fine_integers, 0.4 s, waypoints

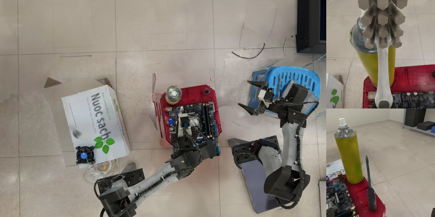R 254 -272 651, 59 79 -17, 80 -60 -2, 92. L 221 -3 639, 86 -6 -51, -11 -99 -6, 11. Camera 230 64 1794, 4 -1 -100, -24 -97 0
25374,-27161,65150,-18256,-8971,-15285,9189,22058,-296,63893,-27223,1976,-15541,1130

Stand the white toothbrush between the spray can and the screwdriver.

25344,-27140,65137,-18248,-8959,-15278,9266,24963,-6193,63624,-25381,901,-18703,516
